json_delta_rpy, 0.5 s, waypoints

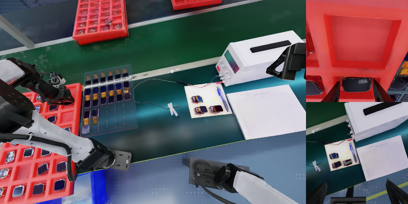R 272 -277 297, 47 -1 -89, -1 -100 1, 92. L 220 505 20, -1 -1 -100, 36 -93 1, 50. Camera 57 3 547, 37 12 -92, 15 -99 -7

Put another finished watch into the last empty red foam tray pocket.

{"right": {"rotation": {"roll": 0.0, "pitch": -0.1, "yaw": 0.0}}, "left": {"position": {"x": -0.1, "y": -0.1, "z": -1.4}, "grip": 0.39}}
